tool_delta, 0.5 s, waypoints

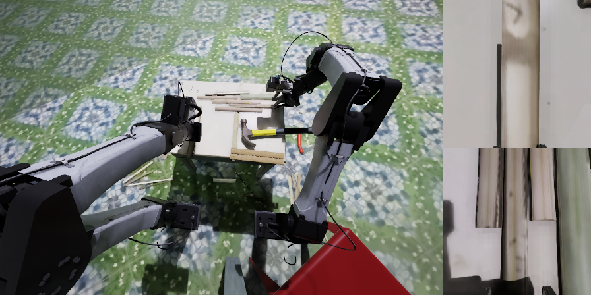R 206 534 400, -56 83 4, 5 -2 100, 36. L -133 517 269, 8 86 50, 99 -1 -14, 25. Camera 560, -4 94 35, 100 4 0

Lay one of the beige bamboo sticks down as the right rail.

R490499515504501502501 L504513534504490495475
